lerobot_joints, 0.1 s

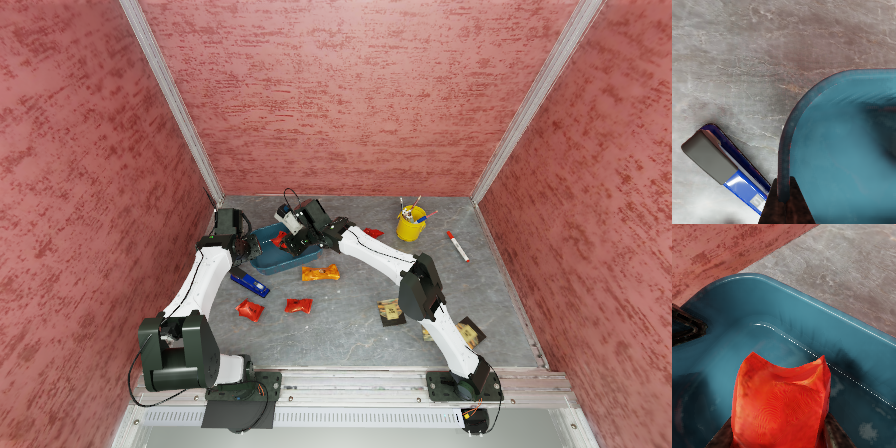R joints 50 137 129 -33 -14 3, 384 214 164, 27 71 -65, 84 -51 -21, 49. L joints 4 80 62 -41 1 -19, 350 325 158, 51 2 -86, 34 -92 18, 3. Camera -117 59 884, 62 -1 -78, 0 -100 1
{"right_j1.pos": 49.9, "right_j2.pos": 137.3, "right_j3.pos": 129.1, "right_j4.pos": -33.1, "right_j5.pos": -14.3, "right_j6.pos": 2.8, "right_grip.pos": 53, "left_j1.pos": 4.4, "left_j2.pos": 79.6, "left_j3.pos": 61.9, "left_j4.pos": -41.0, "left_j5.pos": 0.8, "left_j6.pos": -19.1, "left_grip.pos": 4}

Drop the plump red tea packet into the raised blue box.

{"right_j1.pos": 50.0, "right_j2.pos": 136.7, "right_j3.pos": 129.2, "right_j4.pos": -32.6, "right_j5.pos": -14.3, "right_j6.pos": 3.0, "right_grip.pos": 7, "left_j1.pos": 4.4, "left_j2.pos": 79.6, "left_j3.pos": 61.9, "left_j4.pos": -41.0, "left_j5.pos": 0.8, "left_j6.pos": -19.1, "left_grip.pos": 0}
